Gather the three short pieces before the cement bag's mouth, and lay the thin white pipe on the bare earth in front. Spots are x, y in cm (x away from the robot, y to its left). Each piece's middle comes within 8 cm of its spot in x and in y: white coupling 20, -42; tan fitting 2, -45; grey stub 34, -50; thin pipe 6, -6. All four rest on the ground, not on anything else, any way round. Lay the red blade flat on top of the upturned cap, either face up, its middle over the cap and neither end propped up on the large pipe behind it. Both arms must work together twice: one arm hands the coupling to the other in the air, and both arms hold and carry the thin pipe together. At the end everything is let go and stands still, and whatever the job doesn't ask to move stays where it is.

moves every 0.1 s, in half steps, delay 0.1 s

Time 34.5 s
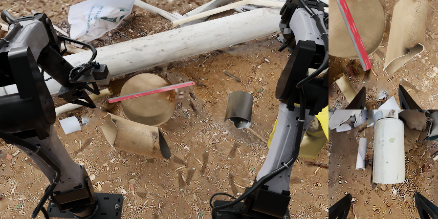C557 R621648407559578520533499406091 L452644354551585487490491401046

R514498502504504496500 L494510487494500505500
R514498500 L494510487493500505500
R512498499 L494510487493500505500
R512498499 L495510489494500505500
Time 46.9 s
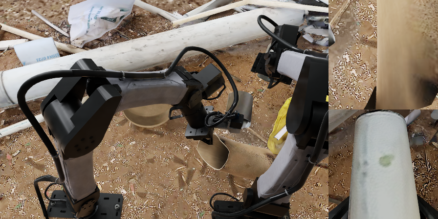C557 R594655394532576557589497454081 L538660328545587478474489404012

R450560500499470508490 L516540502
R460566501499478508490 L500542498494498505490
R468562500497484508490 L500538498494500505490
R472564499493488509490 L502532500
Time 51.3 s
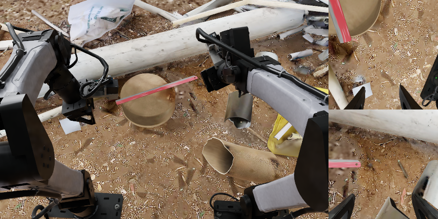C557 R542640378497574567589472535082 L450645341525597495521489403048

R423500493496464496500 L399498518502496514500
R433500496498470498500 L415500514499500512500
R433502496498470498495 L415502514499500512506
R429508494496468496495 L409500515500500514506
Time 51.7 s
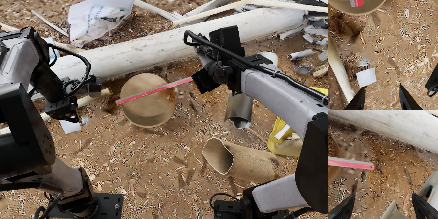C557 R535639376492575566583468546081 L438645343522598497527491404049

R421508493496466496500 L397500516500496514500
R433510498496470496500 L413500514499498512500
R433514496494470497500 L413502512497498512500
R429516492491468495500 L405502513497498512500
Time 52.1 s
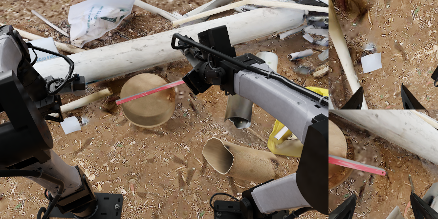C557 R526637375487574566575464556078 L426645344518598498532492405053

R420512489491466493500 L393502512498496514500
R431512494491470495500 L410502508497498512500
R431512494494470497495 L410502508497498512506
R429514492491468495495 L402502509500496514506
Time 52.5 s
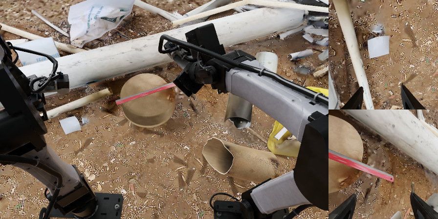C557 R518636373482575564565461565076 L414646345515599498536493407055

R420514487491466493500 L390504509500494514500
R431514492491470495500 L410506504497496512500
R426514490491468495500 L410510506497496512500
R420514487491464493500 L404512507497494512500
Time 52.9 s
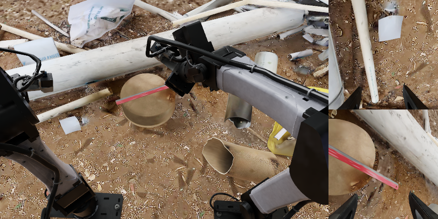C557 R511635371478576561554458573073 L401646347510599500541495409059

R414514486491464493500 L400514505497492512500
R405512483491458491500 L415536496496492515500
R403512481491458491500 L435550491496492515500
R414514484491462493500 L456550485493492511500
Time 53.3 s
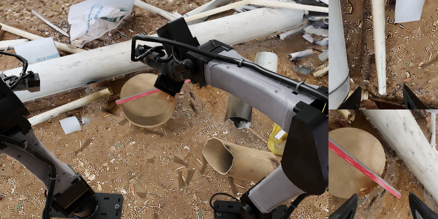C557 R501633369474578557539455580073 L389649349504600503546501411059

R422518485491464493494 L477542476488494501500
R430520486491468495494 L483530478488496499500
R432520486491470495500 L484522482490496499500
R438522485490474497500 L484522484490496499500
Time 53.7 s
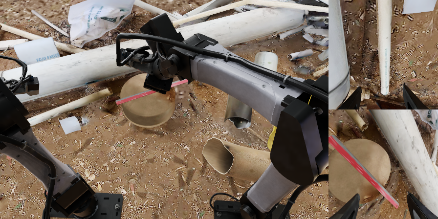C557 R492631368471579553525453584068 L387652349501600503546502411059

R444522486490476497500 L484522484490496499500
R450526488488478499500 L484520484492496499500
R456526487488482501500 L484518484492496501500
R463518492488486501500 L488508487492496501500
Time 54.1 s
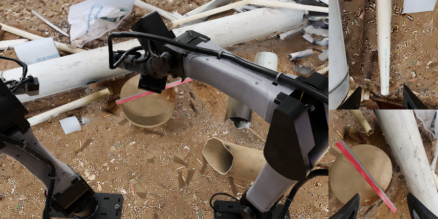C557 R488631367469580551517452586068 L387652349501600502546502411059

R467510496488488501500 L493500491492496501500
R468512498488490503500 L491500491492496501500
R470520497488490503500 L487500493494496501500
R471530495488490503500 L483500496494498503500
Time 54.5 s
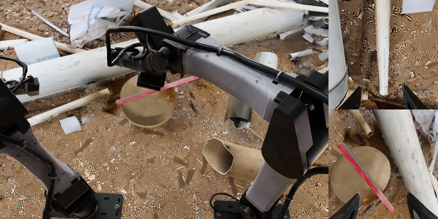C557 R487628367469580551516451586068 L387652348502600502547501412059

R471532493486490504500 L484500498494498503500
R471532493486492504500 L484500498496498502500
R471532493488492503500 L482500498496498504500
R473532495488492503500 L482500498496498504500
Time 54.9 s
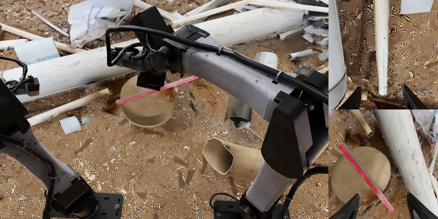C557 R487628367469580551515452586068 L387652348502600501547500412059

R473530495488492503500 L484500498496498502500
R473530495488492503500 L484500498494498503500
R473532495488492503500 L484500498496498504500
R473530495488492503500 L482500498496498504500
R473532495488492503500 L482502498496498504500
R473530495488492503500 L484502498494498503500
R500500500500500500500 L500500500500500500500
L500500500
R496502498
R491508495
R489514495494496501500
R487514493494496501500
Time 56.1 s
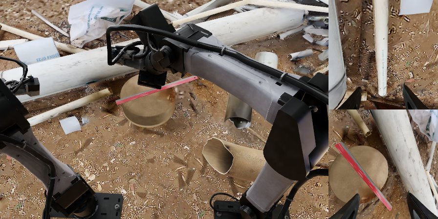C557 R488626367469579553516450585068 L388652348503600501547500412059

R487514493494496501500
R487514493494496503500
R487514495494496503500
R487514493494496503500
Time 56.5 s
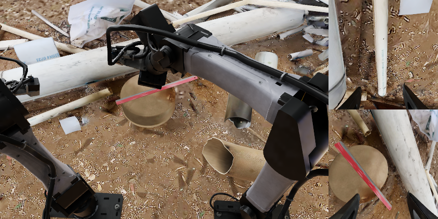C557 R488626368470579553516449585068 L388652348502600501547500412059

R487514493494494503500
R487514493494494503500
R485516494494494503500
R485516494492496503500
R485516494492496503500
R485516494492496503500
R485516494492496503500
R485516494492496503500
R487516493492496503500
R487516495494496503500
R490514497494498501500
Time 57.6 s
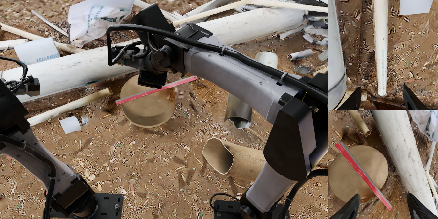C557 R488626367469579553516449585068 L388652348502600501547500412059

R492516497
R492514499
R492514499
R492514499
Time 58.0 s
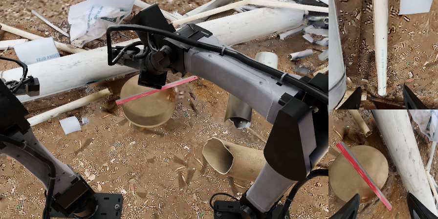C557 R488626367469579553515450585068 L388652348502600501547500412059

R492514499 L498514498
R492514499 L498528496498500500500
R492514499 L499554490494500501500
R492514501 L499572488494500499500
R492510501 L500582486492500497500
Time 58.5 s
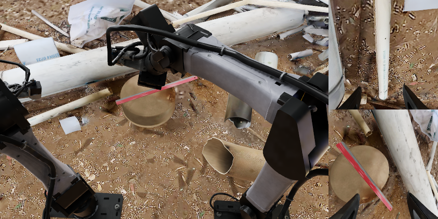C557 R488627367470580552515451586068 L387657348500600502547502412059

R496502500 L501586488491500495500
R496498500 L501580490491500495500
R496496500 L503572492491500493500
R496498500 L501554494491500493500
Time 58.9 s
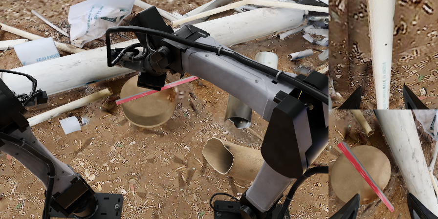C557 R488628367470581551515452586068 L386667347498600502547502412059

R496498500 L500546496493500493500
R496496500 L502536496493500495500
R496498500 L503528494493500495500
R484502500500494502500 L503526494493500495500
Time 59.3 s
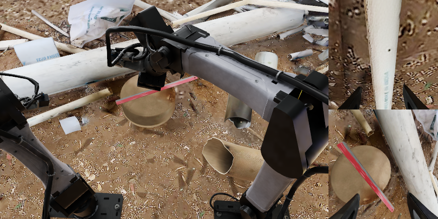C557 R488628367470581551515452586068 L386671348498600501547502412059

R472506499500488500500 L502524496495500494500
R445514498498478500500 L502524496495500494500
R425518499498470498500 L504524496495500493500
R415524494498464498500 L504526496493500493460
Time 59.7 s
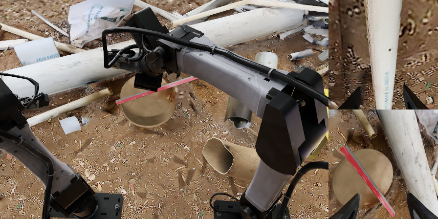C557 R482631367467582547510454588068 L385671348498600501547502412059

R414526492498460498500 L504526496495500493460
R416526490498460498500 L502524496495500494470
R416524490498460498500 L502522496495500494483
R416524490498460498500 L502522496495500494483
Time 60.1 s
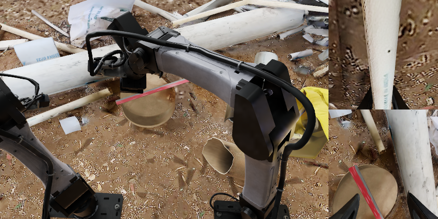C557 R471636366461584539495456590068 L386672348499600500547501412025

R416526488498458498500 L502522496495500494483
R418528489498460498500 L502522496495500494490
R418532487498462498500 L502522496495500494490
R420534487498466498500 L500506498495500494490
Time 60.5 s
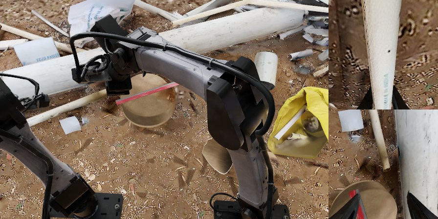C557 R458641366456585529479458588068 L386672348499600500547501412025

R420538487498468498500 L496490500495500494490
R422540487498472500500 L492472503
R424542489498474500500 L491452505
R432550490498476500500 L484452498
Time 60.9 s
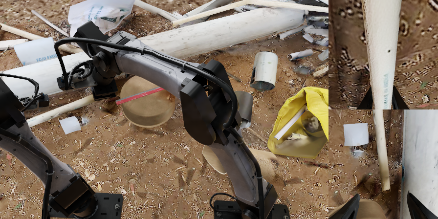C557 R445647365454586522466460585068 L386671346502600497547496412025

R437554493500480500500 L481458488506500503490
R451568494500484498500 L482468470506500503490
R461578496500488500500 L483470462507504505490
R468584500500492500500 L493474473507506505490
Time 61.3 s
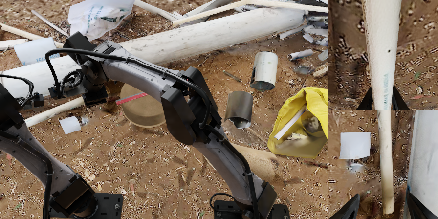C557 R437657364453586517460462583068 L385668343503600496549495413025

R474590499500494500500 L498478486504506504490
R479586496498494496500 L496488498504506504490
R483578492495494494500 L494496503506504503490
R483558494498494496500 L496494502504504504490
